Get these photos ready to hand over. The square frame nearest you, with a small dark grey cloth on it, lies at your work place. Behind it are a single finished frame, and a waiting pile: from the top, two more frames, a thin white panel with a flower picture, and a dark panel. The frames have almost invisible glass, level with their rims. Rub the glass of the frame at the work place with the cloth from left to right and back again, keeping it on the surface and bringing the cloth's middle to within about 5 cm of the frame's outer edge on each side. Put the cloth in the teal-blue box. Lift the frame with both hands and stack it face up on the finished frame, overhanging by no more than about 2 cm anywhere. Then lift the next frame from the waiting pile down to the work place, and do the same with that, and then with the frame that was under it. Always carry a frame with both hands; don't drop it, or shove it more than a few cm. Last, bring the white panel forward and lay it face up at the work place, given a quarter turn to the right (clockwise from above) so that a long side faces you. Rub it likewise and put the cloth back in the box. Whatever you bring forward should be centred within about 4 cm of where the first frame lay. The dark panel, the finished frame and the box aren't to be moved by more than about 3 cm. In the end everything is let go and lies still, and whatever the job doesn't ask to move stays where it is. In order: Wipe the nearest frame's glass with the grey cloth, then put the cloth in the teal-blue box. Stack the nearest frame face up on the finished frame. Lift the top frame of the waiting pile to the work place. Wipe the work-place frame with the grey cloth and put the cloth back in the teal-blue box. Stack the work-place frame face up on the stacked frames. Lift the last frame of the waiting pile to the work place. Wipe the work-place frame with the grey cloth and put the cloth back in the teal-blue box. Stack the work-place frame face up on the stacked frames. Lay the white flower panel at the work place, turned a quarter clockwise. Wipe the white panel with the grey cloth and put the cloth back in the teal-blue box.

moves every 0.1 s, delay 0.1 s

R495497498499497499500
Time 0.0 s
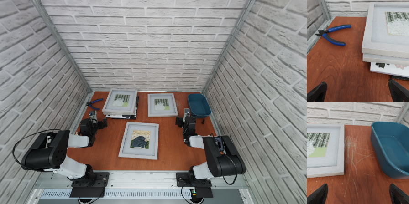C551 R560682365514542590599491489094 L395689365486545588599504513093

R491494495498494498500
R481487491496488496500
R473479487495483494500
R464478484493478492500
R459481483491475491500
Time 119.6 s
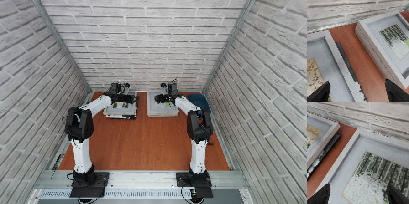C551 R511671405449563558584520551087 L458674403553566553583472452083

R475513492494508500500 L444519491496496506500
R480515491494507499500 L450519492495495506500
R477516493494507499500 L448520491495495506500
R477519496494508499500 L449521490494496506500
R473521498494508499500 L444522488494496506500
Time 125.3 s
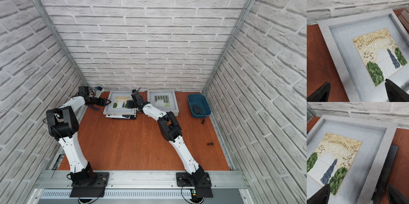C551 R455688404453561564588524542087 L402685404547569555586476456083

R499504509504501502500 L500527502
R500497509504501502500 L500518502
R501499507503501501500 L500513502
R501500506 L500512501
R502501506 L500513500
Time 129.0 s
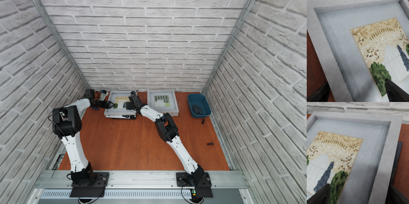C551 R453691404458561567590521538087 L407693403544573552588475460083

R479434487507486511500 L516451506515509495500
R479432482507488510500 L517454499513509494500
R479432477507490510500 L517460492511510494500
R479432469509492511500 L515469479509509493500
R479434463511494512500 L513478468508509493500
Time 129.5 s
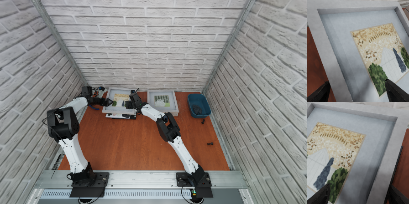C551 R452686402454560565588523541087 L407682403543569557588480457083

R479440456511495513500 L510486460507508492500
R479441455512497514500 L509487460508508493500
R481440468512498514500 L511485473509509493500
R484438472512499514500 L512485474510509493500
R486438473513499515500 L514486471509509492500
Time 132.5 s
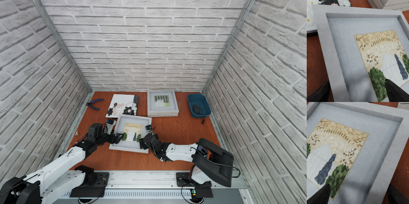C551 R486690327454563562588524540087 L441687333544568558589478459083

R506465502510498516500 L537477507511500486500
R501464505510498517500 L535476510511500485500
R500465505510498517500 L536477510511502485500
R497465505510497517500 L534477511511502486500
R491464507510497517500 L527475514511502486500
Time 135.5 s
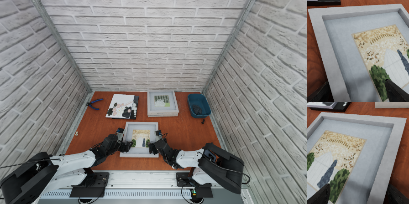C551 R500697322454561565589525539087 L454700324544568558589476461083

R507500498500498502500 L496495507503498496500
R517507497498500498500 L486500507502496500500
R527515496496502494500 L476505506501493503500
R527503497496502494500 L478493506501494503500
R527491499497503493500 L480482506500495503500
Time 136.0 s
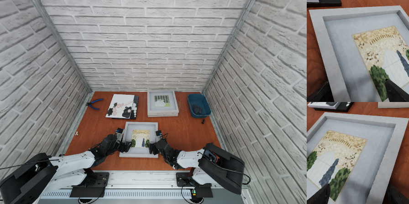C551 R499696322451560563587527542087 L453699324545568558588476460083

R533483506497505492505 L472477508500494504500
R539482514495506490505 L464477511500493506500
R552495520492508485500 L452488510499491509500
R559507518489508482500 L446496506497492511500
R560514515487507481500 L445499506497492512500
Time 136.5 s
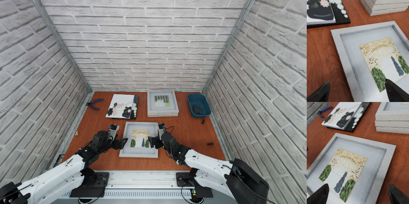C551 R503679328448555565585531542091 L445687326543565562589477462083

R558514514486506482500 L446497507498493512500
R556510514487505484500 L448494507499494511500
R554508514487505486500 L448492508500495510500
R544514504488504487500 L462495506500496508500
R543517504488504488500 L463494507501497508500
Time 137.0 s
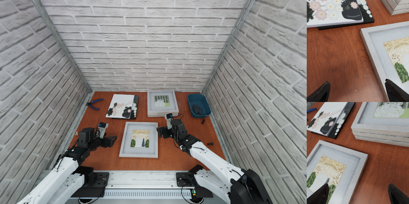C551 R517672339456563564590526535091 L427684328532570564594485469083

R546518506487504488500 L460492507501497508500
R553514513487506488500 L449487511502494508500
R544514507489506489500 L461490510502495507500
R543516504488505490500 L464493508502497507500
R546519505486506489500 L461495507501496507500
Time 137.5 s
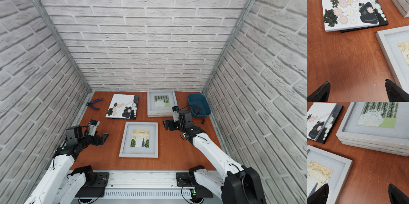C551 R527668347461568562592523532091 L414679330526571566595492471083

R555518512485508489500 L450492510501493508500
R546518505487507490500 L460492510502494507500
R545520502487506491500 L468495508502496506500
R547522502486506491500 L472498506501496505500
R553521508486507491500 L468498506500494504500
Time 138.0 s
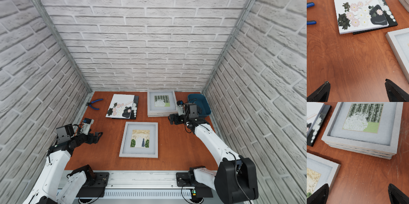C551 R538667356467573560594519528091 L404676332521570568596497473083

R547520503487507492500 L472497506500494504500
R545521500487507492500 L478499506500495504500
R546522501486507492500 L483501504500495503500
R552522506485508492500 L484503503499494502500
R546522500486507493500 L484503504499494502500
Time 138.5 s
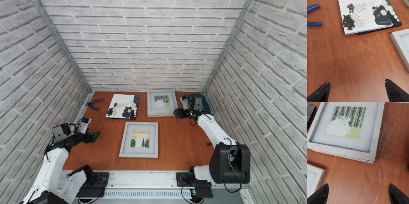C551 R550667366473577558596515524091 L401675332520570568596500473083

R546522497485507493500 L484503504500494502500
R547522497484507493500 L485501504500495502500
R552522503484508493500 L488499504501496502500
R546523496485508494500 L491499503501497502500
R546524493484508494500 L494499502501498502500
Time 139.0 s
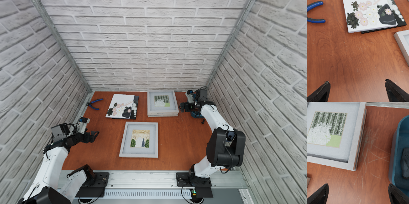C551 R562666377479580557597512519091 L398675333517571568597499476083

R548523494483508493500 L496499501
R555522501483509493500 L499500500
R549523493484509493500
R550525489483510493500
R551525489482509493500
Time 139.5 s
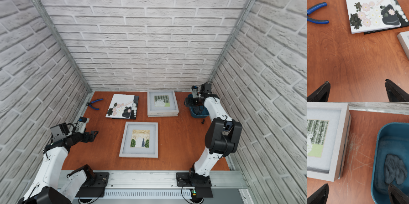C551 R572666386484582555598509515091 L397675333515571569597501478083

R556523498482510493500
R549525490483509494500
R548527484482510494500
R544527481481509495500
R545524486482509495500
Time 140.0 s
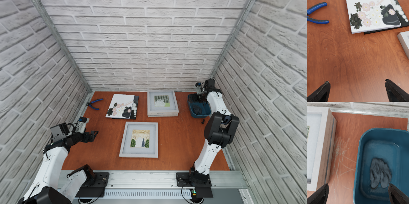C551 R583666395490585552599505511091 L397675333515571569598501478083

R544525484482508495500
R541527477482508496500
R535527472482508496500
R533527472483508497500
R532525473484507497500
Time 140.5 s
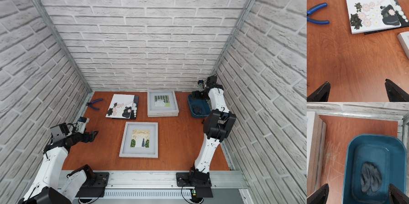C551 R589666400493586550600503508091 L397675333515571569598501478083

R533525475484507497500
R534526475484508497500
R533526475484508497500
R533526474484508497500
R531526472484507497500
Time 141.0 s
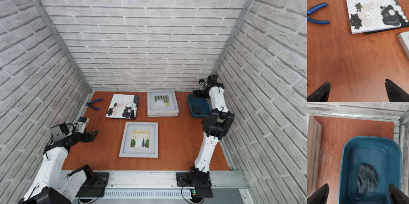C551 R592666403495587549600502507091 L397675333515571569598501478083

R529525470484507497500
R527526469485507498500
R526525469485507498500
R526525470486507498500
R526525470486507498500
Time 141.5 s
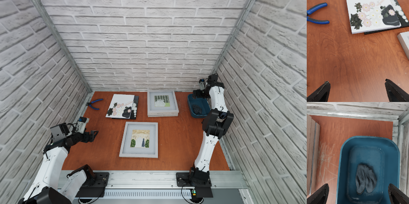C551 R593666402496588548600501506091 L397675333515571569598501478083

R522524472486506498500
R513520478489503499500
R502513486492501500500
R497508493496500501500
R496503498
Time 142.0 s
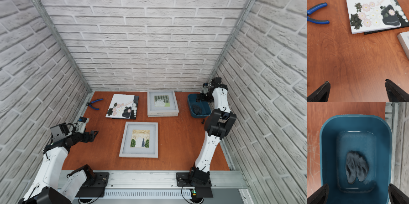C551 R601672395501593538600499500091 L397675333515571569598501478083

R496500501
R497497502
R497497503
R497497503
R498497502
R499497502
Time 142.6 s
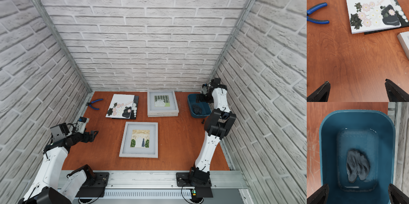C551 R600673394500593536600500500091 L397675333515571569598501478083

R500497502
R500497502
R500497502
R500497502
R500497502
R500497502
R500497501
R500497501
R502508501
R504518500
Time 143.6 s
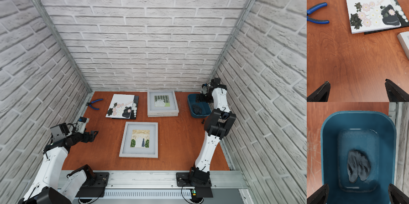C551 R600673395500593537600500500091 L397675333515571569598501478083

R504533499
R504537498
R505532501
R505517503503501498500
R506511505504501498500
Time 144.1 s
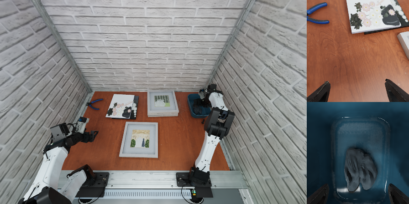C551 R599688393498594534600502501091 L397675333515571569598501478083

R506512504504501498500
R505517500
R504516498
R504510500
R505509500
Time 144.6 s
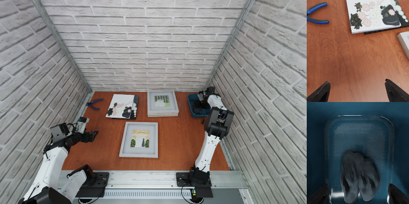C551 R600693395499593537600500501091 L397675333515571569598501478083

R504511498
R504514496
R503516495
R503516495
R503515495
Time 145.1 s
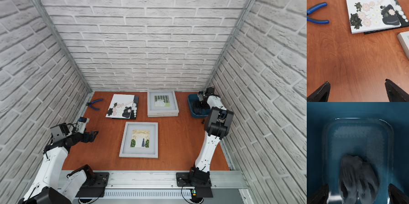C551 R600694396500592539600500501091 L397675333515571569598501478083

R503513494497501500500
R503512495497501500500
R503512494497501500500
R503512494497501501500
R503512494497501500495
R502511494497501500495
R501509495497501500490
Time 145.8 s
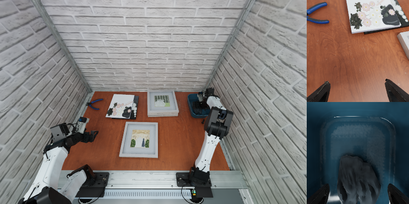C551 R600696396500592539600500501088 L397675333515571569598501478083

R501505497498501500490
R502501499499501500490
R501499499500500500490
R501499499500500500490
R501499499500500500490
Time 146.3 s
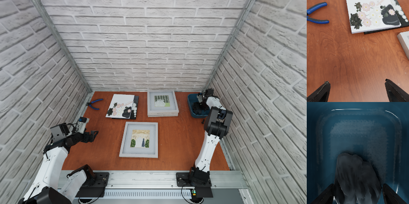C551 R600698395500593537600500500074 L397675333515571569598501478083

R501499499500500500495
R501499499500500500495
R501499499500500500495
R501499499500500500505
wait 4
R499489499
R499480499
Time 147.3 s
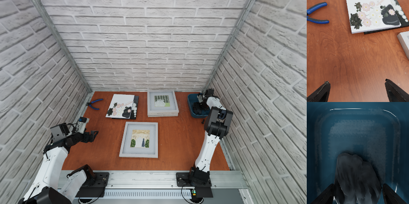C551 R600698395500593537600500500074 L397675333515571569598501478083

R499461499
R499442500
R498430502503500499500
R494427500503500499500
R480443489502501499500
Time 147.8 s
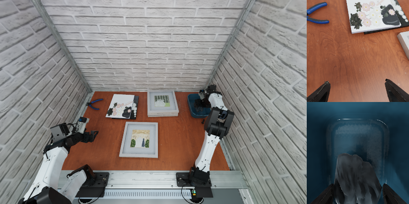C551 R600687395499594535600501500074 L397675333515571569598501478083

R467456483
R467468483
R461476488503501499500
R461481490504502499500
R459484488505504499500
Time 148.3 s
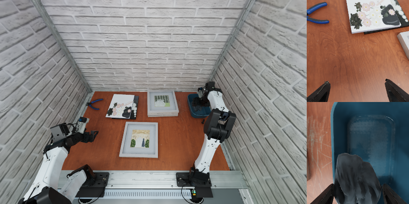C551 R590679388498595532600502500074 L397675333515571569598501478083

R470479495507503498500
R470476498509503498500
R469475498509504498500
R463479493508504498500
R468479497508503499500
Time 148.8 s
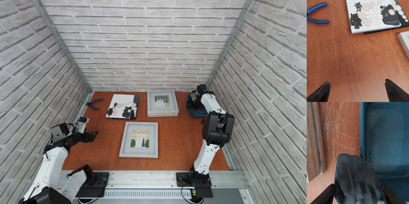C551 R576679381499595530600501498074 L397675333515571569598501478083

R468480497508503499500
R469480495508504499500
R464482491507505499500
R468480495507503499500
R468480496508504499500
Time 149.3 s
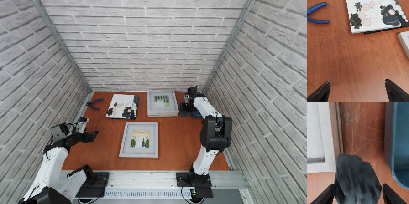C551 R562679375500595530600501497074 L397675333515571569598501478083

R468481494508505499500
R463483489507505499500
R469482493507504500500
R470482494507504500500
R469483493507505500500
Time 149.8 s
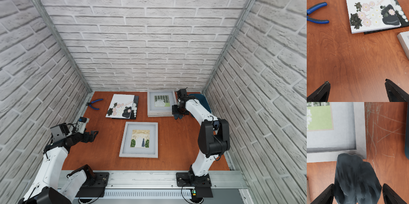C551 R548678370501595531600500495074 L397675333515571569598501478083

R464484489507505500500
R468484492507504501500
R469484492507505501500
R469484491507506500500
R464485488506506500500
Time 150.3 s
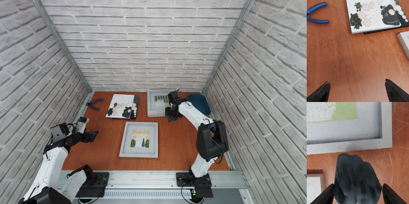C551 R535678365502595532600500493074 L397675333515571569598501478083

R469485489506504501500
R471485488505505501500
R471485488505506500500
R466485485505506500500
R470485489505504500500
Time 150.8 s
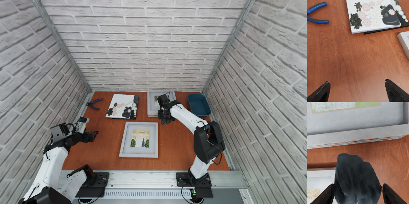C551 R522678359503595532600499491074 L397675333515571569598501478083

R470485491505505501500
R469486493505506501500
R462488490505506500500
R467492492504504500500
R469496490503505499500
